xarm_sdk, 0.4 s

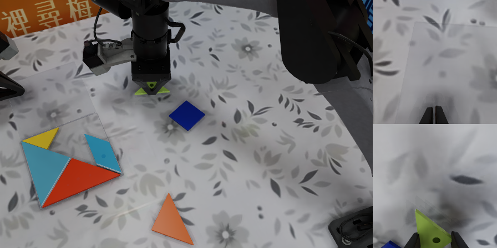R 383 -21 35, 3 6 -100, 97 -25 2, 32. L 464 226 18, 11 -72 -68, -98 -18 3, 4. Camera -77 72 608, 51 -19 -84, -33 -94 1
right.set_servo_cartesian([382.8, -21.4, 34.5, 179.1, -3.9, 75.5])
right.set_gripper_position(300)
left.set_servo_cartesian([463.8, 226.1, 18.4, 177.8, -47.1, -78.0])
left.set_gripper_position(41)

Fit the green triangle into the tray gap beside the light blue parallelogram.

right.set_servo_cartesian([362.6, -8.7, 41.5, 180.2, -3.3, 97.8])
right.set_gripper_position(259)
left.set_servo_cartesian([464.0, 226.3, 18.4, 178.0, -47.1, -78.1])
left.set_gripper_position(43)
